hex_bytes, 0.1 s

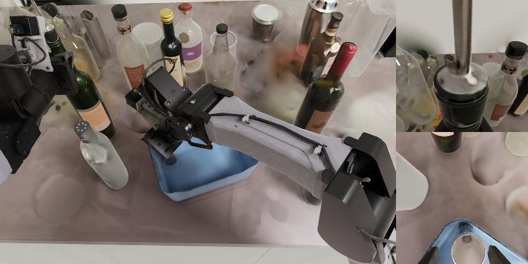R -109 578 337, -42 86 30, 59 0 81, 52. L -294 416 439, 2 26 97, 100 1 -3, 28. Camera 701, -3 85 52, 100 4 0

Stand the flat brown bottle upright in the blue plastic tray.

7647D67567A18378BB5B191E8277C87E281D806FFF
